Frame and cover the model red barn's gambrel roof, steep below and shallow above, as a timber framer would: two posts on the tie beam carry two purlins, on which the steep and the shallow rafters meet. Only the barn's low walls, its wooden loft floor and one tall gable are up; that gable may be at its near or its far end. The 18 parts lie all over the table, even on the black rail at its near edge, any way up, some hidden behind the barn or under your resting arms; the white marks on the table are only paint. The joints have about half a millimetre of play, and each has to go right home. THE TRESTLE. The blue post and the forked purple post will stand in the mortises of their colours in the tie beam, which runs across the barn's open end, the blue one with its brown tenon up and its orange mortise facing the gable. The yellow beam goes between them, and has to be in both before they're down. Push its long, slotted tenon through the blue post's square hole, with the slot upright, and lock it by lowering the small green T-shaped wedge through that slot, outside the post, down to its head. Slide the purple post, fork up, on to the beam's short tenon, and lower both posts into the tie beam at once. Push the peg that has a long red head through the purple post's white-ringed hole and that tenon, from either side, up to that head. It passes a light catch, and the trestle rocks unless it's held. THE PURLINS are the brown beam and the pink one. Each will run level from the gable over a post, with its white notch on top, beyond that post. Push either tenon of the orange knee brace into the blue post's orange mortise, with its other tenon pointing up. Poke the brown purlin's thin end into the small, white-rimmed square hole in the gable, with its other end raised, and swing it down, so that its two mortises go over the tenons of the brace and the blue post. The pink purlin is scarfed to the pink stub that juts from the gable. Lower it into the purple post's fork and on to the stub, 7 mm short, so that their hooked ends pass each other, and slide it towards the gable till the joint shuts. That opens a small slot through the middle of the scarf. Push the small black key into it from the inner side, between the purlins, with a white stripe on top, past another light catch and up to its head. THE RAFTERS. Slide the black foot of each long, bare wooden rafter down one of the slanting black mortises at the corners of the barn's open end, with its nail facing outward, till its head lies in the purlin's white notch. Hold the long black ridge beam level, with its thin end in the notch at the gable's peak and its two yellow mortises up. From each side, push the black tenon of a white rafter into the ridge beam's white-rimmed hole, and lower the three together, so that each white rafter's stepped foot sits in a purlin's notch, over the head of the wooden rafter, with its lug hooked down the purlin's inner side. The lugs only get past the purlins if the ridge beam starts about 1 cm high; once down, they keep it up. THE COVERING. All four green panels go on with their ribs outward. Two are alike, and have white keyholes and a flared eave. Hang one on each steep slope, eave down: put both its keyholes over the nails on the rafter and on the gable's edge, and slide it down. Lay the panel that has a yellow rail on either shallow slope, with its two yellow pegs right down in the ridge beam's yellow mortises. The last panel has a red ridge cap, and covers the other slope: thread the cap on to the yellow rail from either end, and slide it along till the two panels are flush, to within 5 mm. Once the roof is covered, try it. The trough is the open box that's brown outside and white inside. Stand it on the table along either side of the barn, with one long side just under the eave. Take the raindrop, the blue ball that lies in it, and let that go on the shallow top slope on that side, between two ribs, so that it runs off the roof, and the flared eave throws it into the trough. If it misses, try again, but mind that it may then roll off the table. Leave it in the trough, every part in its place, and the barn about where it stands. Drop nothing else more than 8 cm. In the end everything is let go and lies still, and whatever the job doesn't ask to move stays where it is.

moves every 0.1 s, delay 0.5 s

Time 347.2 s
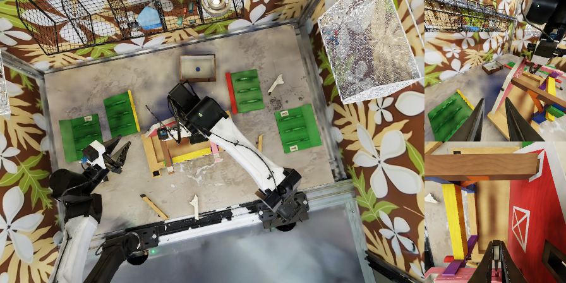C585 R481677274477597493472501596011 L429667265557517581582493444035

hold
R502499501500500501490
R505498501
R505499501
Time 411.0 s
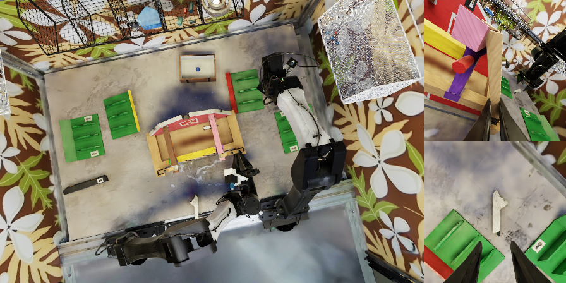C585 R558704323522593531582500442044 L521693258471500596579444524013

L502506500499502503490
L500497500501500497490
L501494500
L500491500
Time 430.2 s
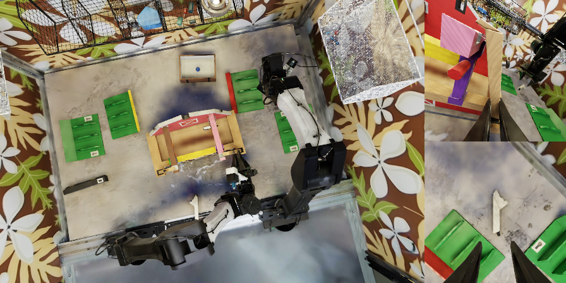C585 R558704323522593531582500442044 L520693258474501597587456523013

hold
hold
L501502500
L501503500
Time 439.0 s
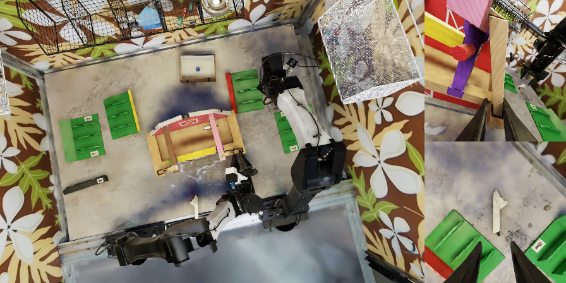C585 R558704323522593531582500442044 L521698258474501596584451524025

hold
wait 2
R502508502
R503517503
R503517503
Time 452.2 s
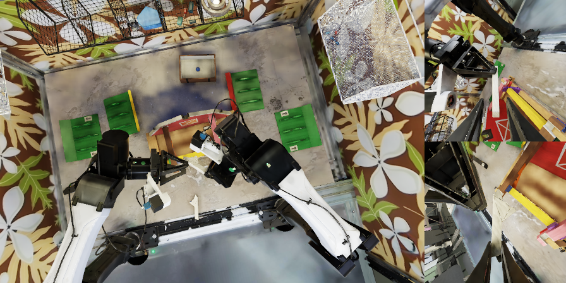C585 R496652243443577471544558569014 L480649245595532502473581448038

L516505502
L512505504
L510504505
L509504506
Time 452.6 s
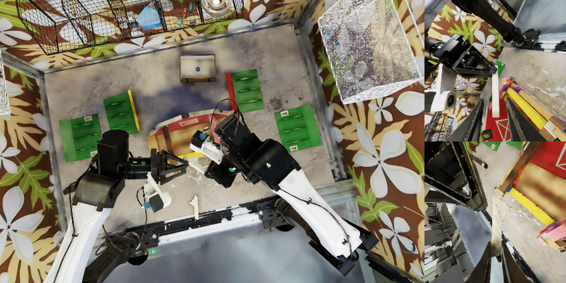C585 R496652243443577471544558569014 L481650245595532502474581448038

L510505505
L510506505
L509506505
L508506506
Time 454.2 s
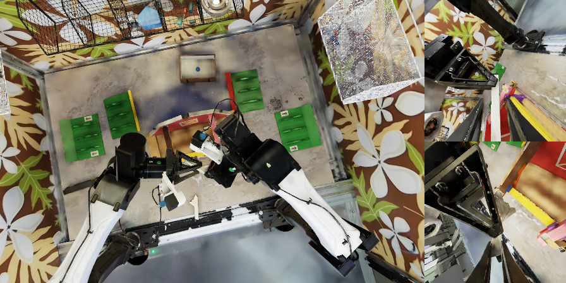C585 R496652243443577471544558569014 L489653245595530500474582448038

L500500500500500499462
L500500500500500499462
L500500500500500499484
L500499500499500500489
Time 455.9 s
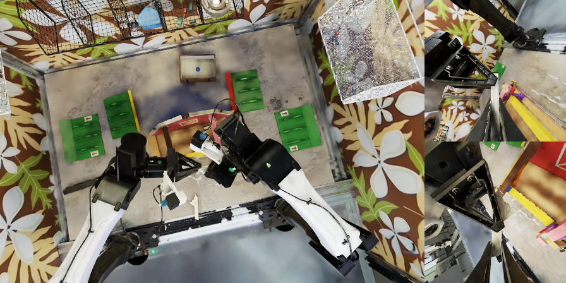C585 R496652243444577471544558569020 L490653245595531501474581448012

hold
hold
L500498500
L500498500
hold
hold
L500498500
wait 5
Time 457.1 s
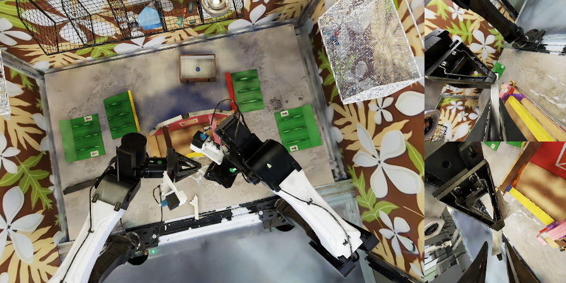C585 R496652242444577471544558569026 L490654245595531501474581447012

hold
hold
hold
R503497503
R507492505
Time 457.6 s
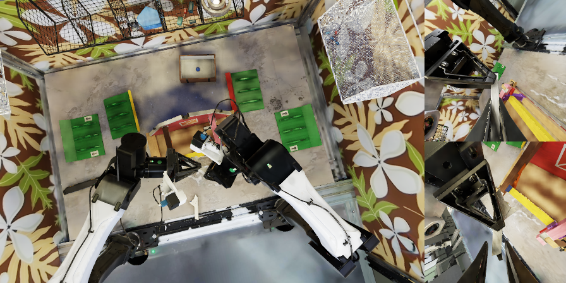C585 R496651242444577471544558569026 L490653245595531501474581448012

R510487506
R513486506
R517485506
R519485506499501499500
R524492511502506496500 L498485500
R528499514505511493500 L495470500499499501490
R525504512505511492500 L495469499
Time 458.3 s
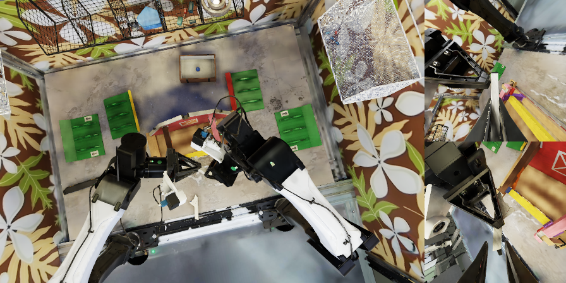C585 R497648244443577472543557570026 L490653245595531501474581448012

R528513514508513491500 L493468496496498501490
R531523516509515491500 L489471494492496503490
R528525516509515491500 L489474495492496503490
R525526520510514493500 L484470494491494504490
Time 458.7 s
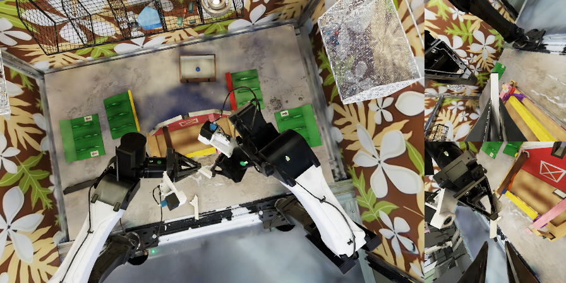C585 R501644248442578475546556569026 L490651245595531501474582448012

R521527521511514494500 L480472493487492505490
R518525519509512495500 L481479493487492505490
R512515515508509496500 L477481492485490506490
R506505512507506498500 L473484491481488508490
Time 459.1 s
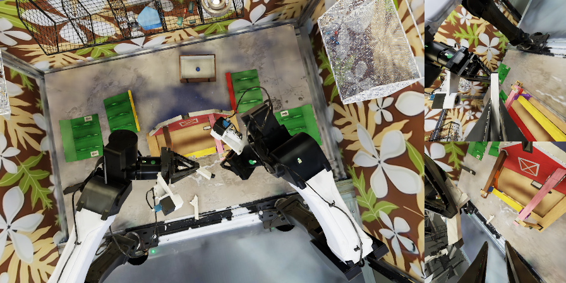C585 R509648251446583484557550565026 L489639245595531502475582449012

R505502509505504499500 L465485492479485509490
R506502505504503499500 L461490492477483510490
R506502504503503499500 L459508492472482511490
R506502503503503499500 L458520491470482512490
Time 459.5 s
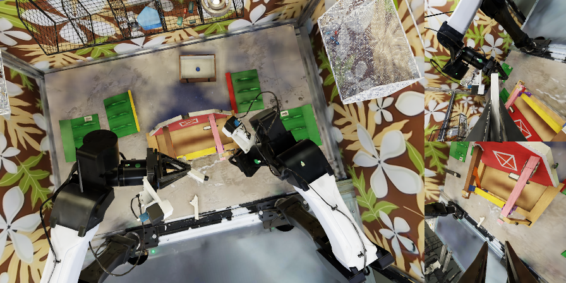C585 R515656254450586494566543561026 L484626244595532505476580444012

R505501503502503499500 L458532492469482512490
R503501502 L459538491470482512490
R501501502 L470533493477487510490
L473537492480489509490
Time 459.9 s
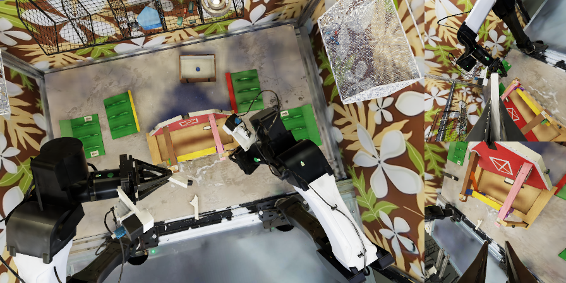C585 R515656256450586498568541561026 L474616241592537514481572434012

L473541491481489508490
L471543491482489508490
L472543491485490508490
L474544491486491508490
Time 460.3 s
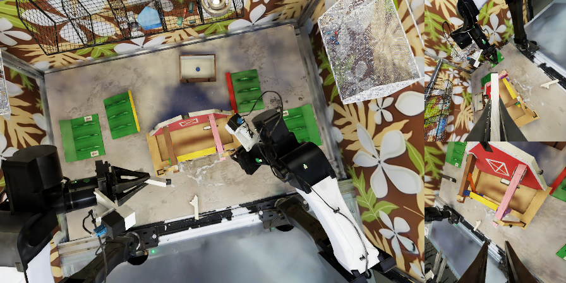C585 R516656257450587501569539561026 L462620240585548520489553416012

L473547491486491508490
L480536494490493507490
L481536495492494507490
L481539494492494506490
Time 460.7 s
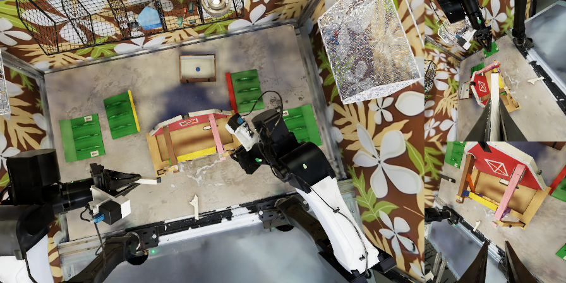C585 R516657257451587501570539560026 L454630238580556520497538407012

L478546493490492507490
L482536495492494506490
L484537496493495506490
L483540496493495505490
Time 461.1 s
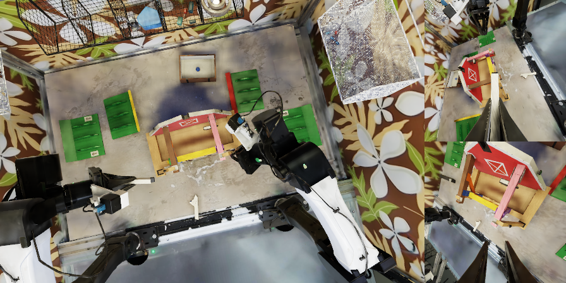C585 R516657257451587501570539560026 L448641236576562520504526404012

L481549494491493505490
L484537495493495505490
L485537496494495505490
L485539496495495505490
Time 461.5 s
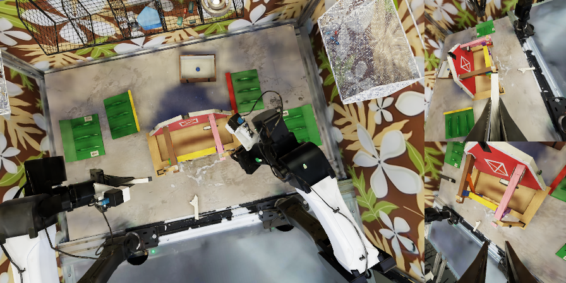C585 R516657257451587501570539560026 L443651235572566520509520402012

L484549493492494505490
L487538494493496505490
L487538496494496505490
L487542496494495504490
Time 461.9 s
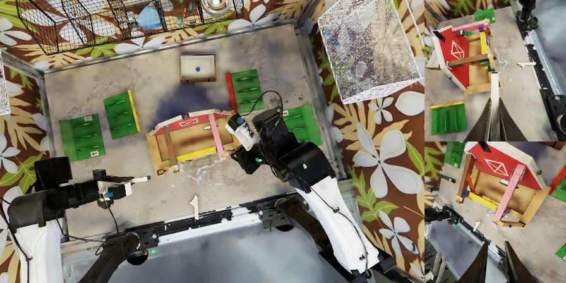C585 R516657257451587501570539560026 L438662234570569520514514402012

L485552493491494504490
L488541494492495504490
L489542496493496504490
L490545496493496503490
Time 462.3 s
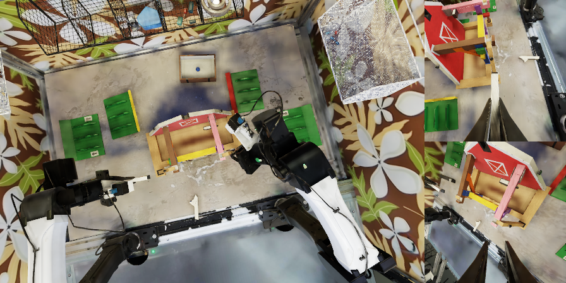C585 R516657257451587501570539560026 L435672233567572520517511402012

L491542494492496502490
L492543494493497502490
L492542495494497503490
L493545493494497503490
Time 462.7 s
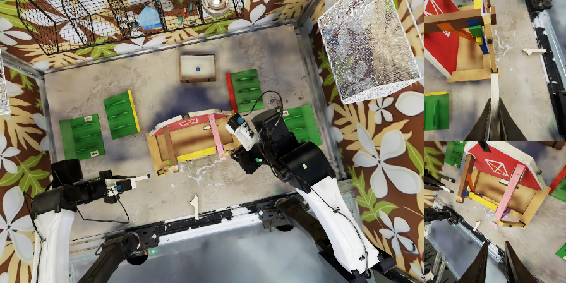C585 R516657257451587501570539560026 L432683233564574520521508402012

L493544493494497503490
L493538494495497502490
L495532494495497502490
L496528493495498502490
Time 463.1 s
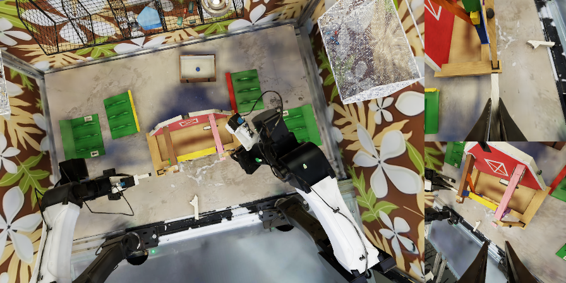C585 R516657257451587501570539560026 L430693233563575519523506403012

L498524491495498501490
L499522490495498501490
L499521489494498501490
L499518489494498501490
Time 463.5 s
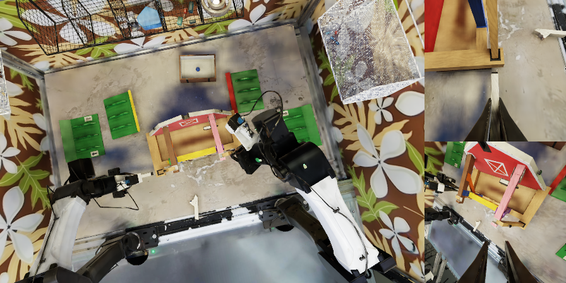C585 R516657257451587501570539560026 L429704233562576519524504403012

L499518489493498500490
L500519488493499500490
L500519487492499500490
L500516486493499500490
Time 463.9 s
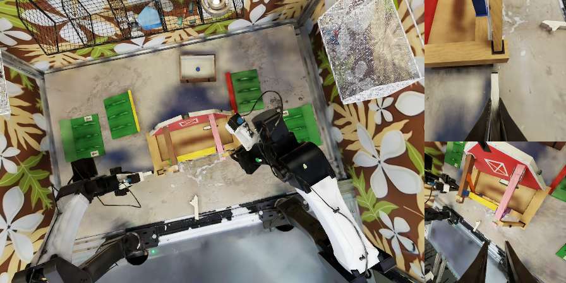C585 R516657257451587501570539560026 L429708234562576520524506403012

L500513486493499500490
L501512485493499500490
L501511485493499500490
L501511485493499500490
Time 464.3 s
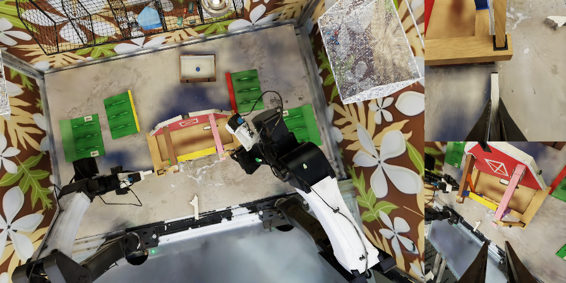C585 R516657257450587501570539560026 L428710235561576520524506403012

L501511485493499500490
L500509487494499500490
L499506492496499501490
L500502496
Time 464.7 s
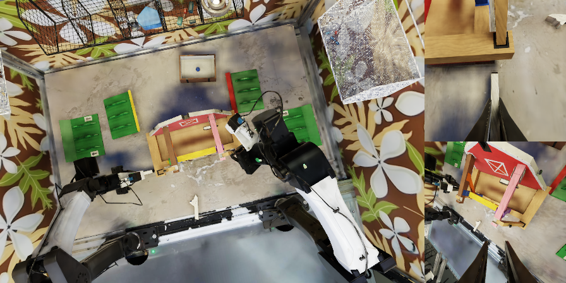C585 R516657257451587501570539560026 L428711235561576520524506403012

L500501497
hold
hold
hold
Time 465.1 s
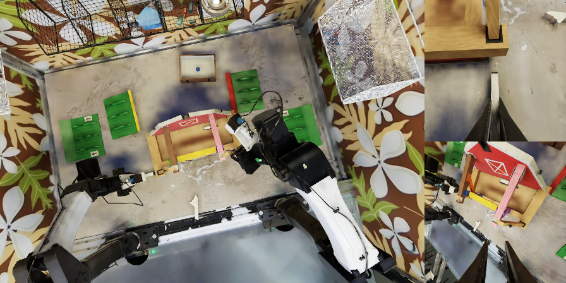C585 R516657257451587501570539560026 L428714232561577518525502403012

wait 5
L501500499499500500523
L501500499499500500523
L500499500500500500519
L500498503
L500498505
L500498505
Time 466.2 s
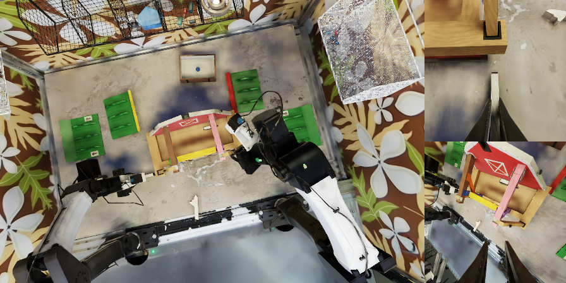C585 R516657257451587501570539560026 L428714231561578517526501403013

L499498505
L499498505
L499498505
L500498504
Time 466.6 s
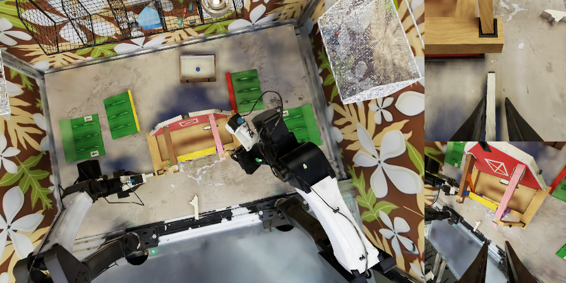C585 R516657257451587501570539560026 L428715230561578515526499403033

L500498504
L500498503
L500498503
L500498502
L500498502
L500498502
L500499502
hold
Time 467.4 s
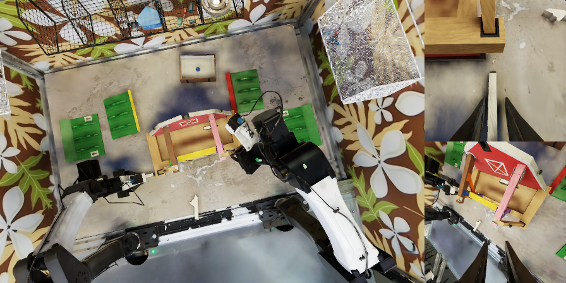C585 R516657257451587501570539560026 L428715231560578516526500403033

hold
hold
L499497499499500499510
L497495499499500499510
L496493497499500500506
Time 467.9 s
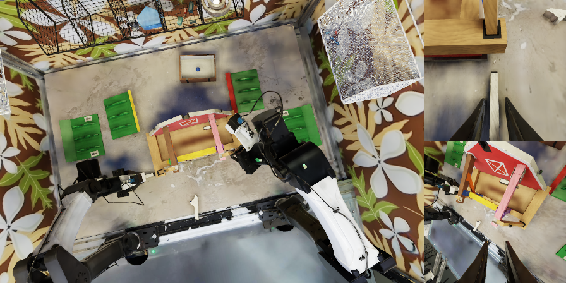C585 R516657257451587501570539560026 L428714231560578517526501403033

L496493495
L496493494
L496493494
L495493494
L495493494
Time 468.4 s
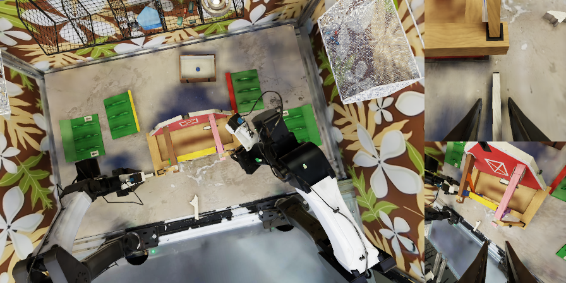C585 R516657257451587501570539560026 L428713232561578517526501403043

L495493494
L496493494
L496493493
L495492493
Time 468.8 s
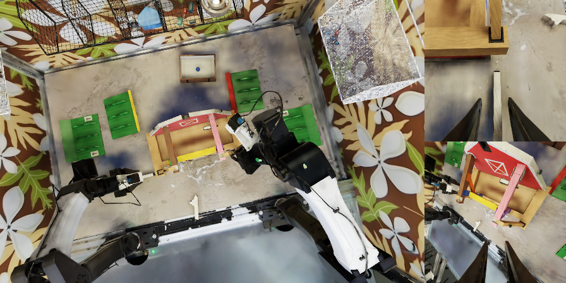C585 R516657257451587501570539560026 L427711232560578518526502404043

L494490493
L493489492
L499488488497497500500
L506488483496494501500
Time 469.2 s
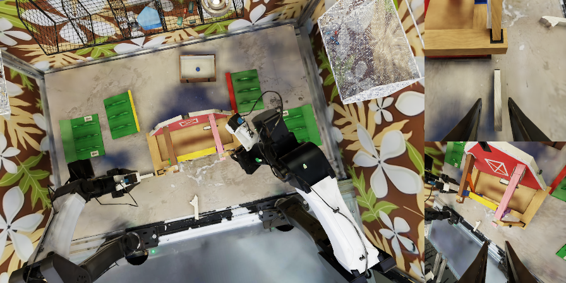C585 R516657257451587501570539560025 L425709232560578518527502404043

L519492477494487502500
L530498470491480502500
L536504468489475502500
L533506473489471504500
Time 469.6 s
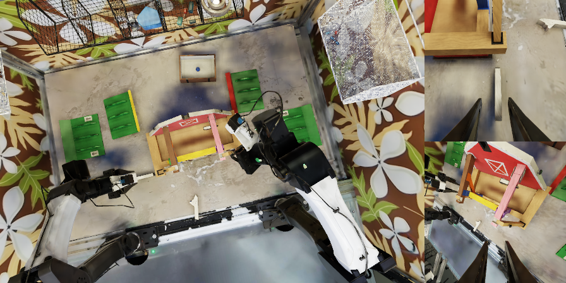C585 R516657257451587501570539560025 L423705232560578519527502404043

L529507478489468504500
L526508480489466504500
L520508485489465504500
L516509488489465505500
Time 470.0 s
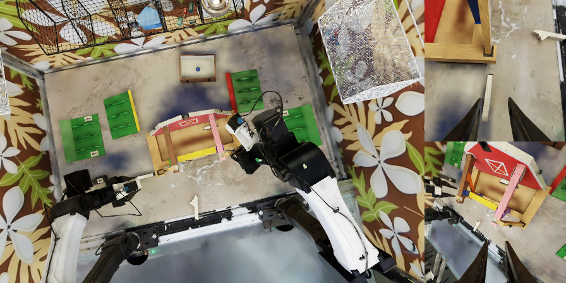C585 R516657257451587501570539560025 L431701225557578525536503407043

L512509492490464506500
L511510493492464506500
L512509493494462507500
L514506494497460507500
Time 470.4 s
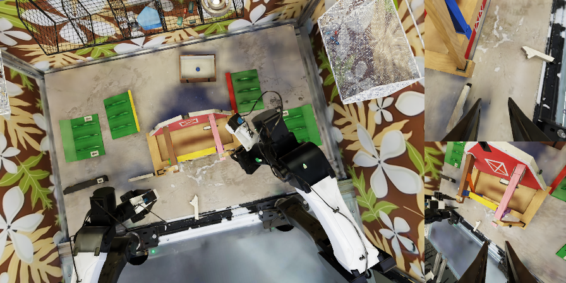C585 R516657257451587501570539560025 L445699215550581530552499414043

L518503495498458507500
L521497499500456506500
L525493500503455505500
L526492499504456504500
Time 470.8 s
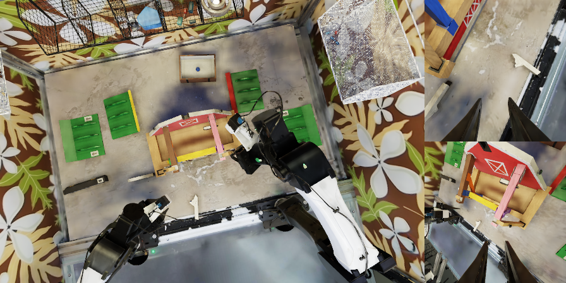C585 R516657257451587501570539560025 L455699207542586530567493426043

L526493495504458504500
L524493496504460503500
L514495500505469502500
L509497501505473503500
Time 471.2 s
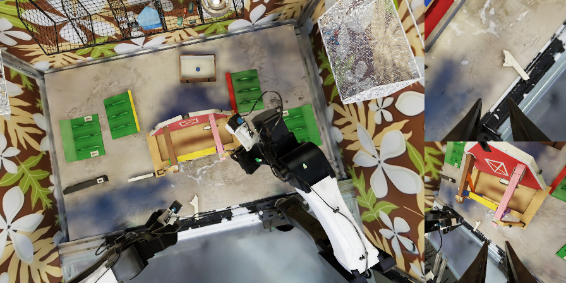C585 R516657257451587501570539560025 L465702199525593528583494445043

L505498501506477504500
L508498500505480505500
L507499501505483505500
L502499504506487505500
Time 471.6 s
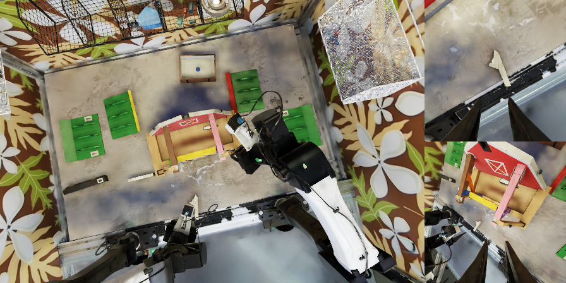C585 R516657257451587501570539560025 L477700193511595530596498474043

L499503505506490505500
L496506506506493505500
L497508507506494505500
L499508507506495504500
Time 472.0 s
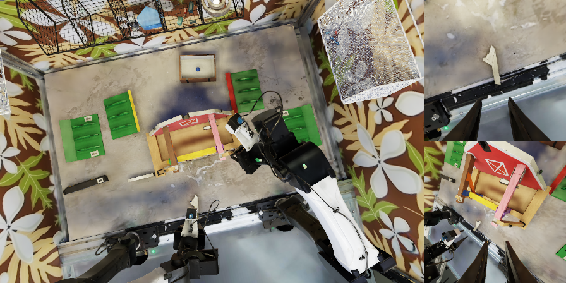C585 R516657257451587501570539560025 L483700190503596529600499493043

L501508507506495504500
L501508507505496503500
L501505508506497502500
L500503508506498502500
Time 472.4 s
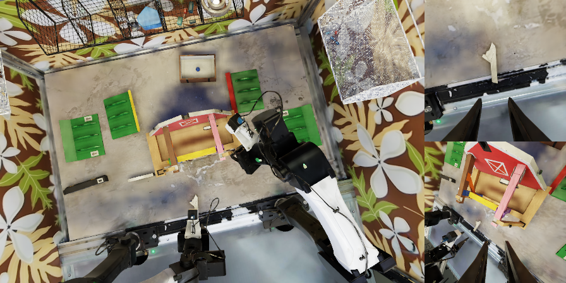C585 R516657257451587501570539560025 L484700189499596529600500502043

L499502508506498502500
L499502508506499502500
L499502508506499502500
L499502508506499502500
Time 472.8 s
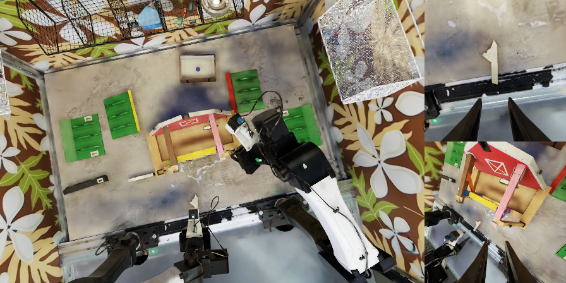C585 R516657257451587501570539560025 L485703189496596528600503506043

L499501508505500502500
L499500506504500501500
L500499505503500501500
L500499503
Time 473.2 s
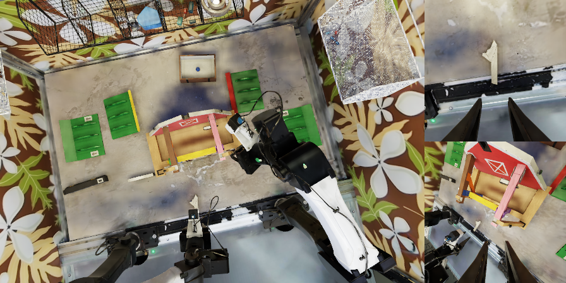C585 R516657257451587501570539560025 L485703189496596528600502507043

hold
hold
hold
hold
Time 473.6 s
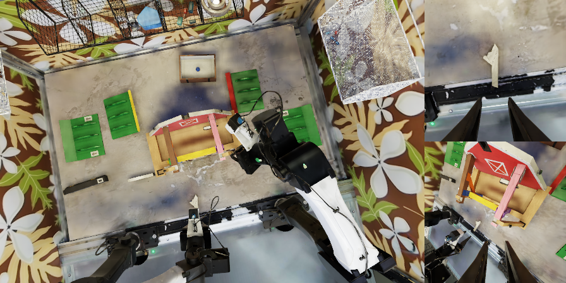C585 R516657257451587501570539560025 L485703190494595532600504508043

hold
hold
hold
hold
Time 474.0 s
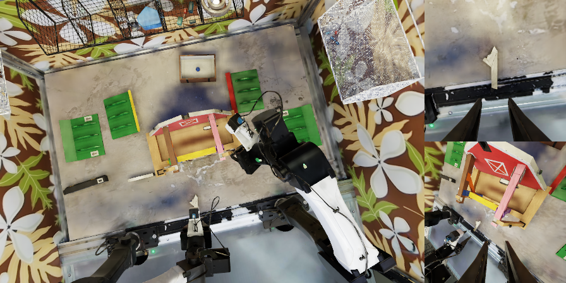C585 R516657257451587501570539560025 L485703191494594533600504508043

L498510501501500500500
L498519503
L498518503
L497521504502500501500
L500520504503501500500
L499521505503501500500
L498517504
L499513505
L499512505
L497513506
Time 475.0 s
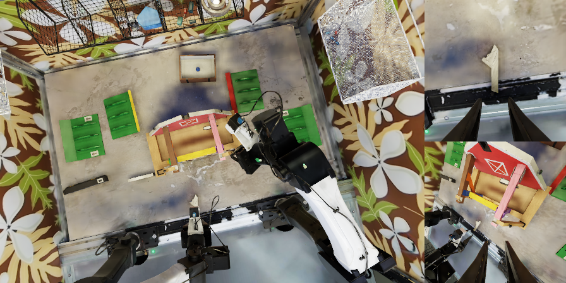C585 R516657257451587501570539560025 L485708191493594534600504508043

L496514506
L496514507
L496513506
L496510505
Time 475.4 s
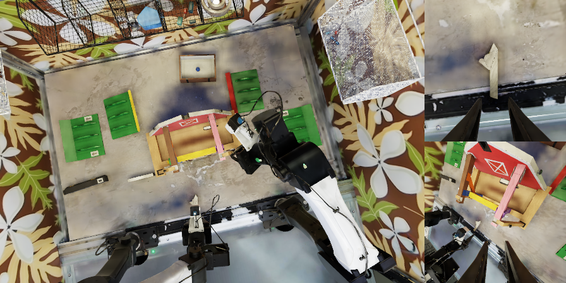C585 R516657257451587501570539560025 L485712191494593535600504508043

L496507504
L496505504
L495505504
L495505503
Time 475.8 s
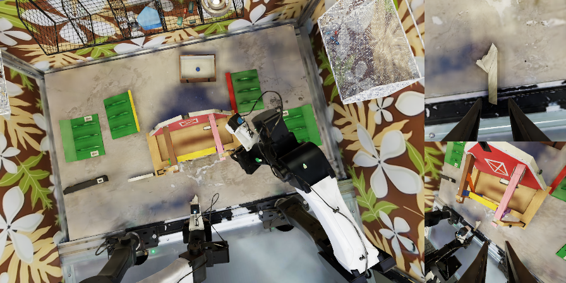C585 R516657257451587501570539560025 L485715192494593535600503508043

L496504502
L498502501
hold
hold
